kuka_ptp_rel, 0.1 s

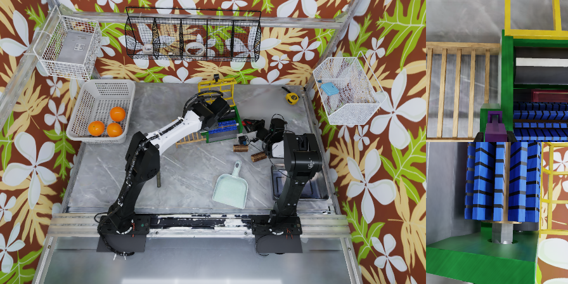R joints -1 114 43 48 -38 -98, 457 -204 70, 73 61 -29, 30 10 95, 24. L joints -45 128 117 -59 -27 -53, 413 -3 128, 53 11 -84, 19 -98 0, 14. Camera -161 -26 981, 49 -2 -87, 0 -100 2

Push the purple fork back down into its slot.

R: PTP_REL {A1 0.02, A2 -0.19, A3 0.12, A4 -0.57, A5 0.22, A6 -0.25}
R: GRIP(17.9)
L: PTP_REL {A1 -0.01, A2 0.01, A3 -0.82, A4 0.80, A5 -0.01, A6 -0.01}
L: GRIP(7.6)
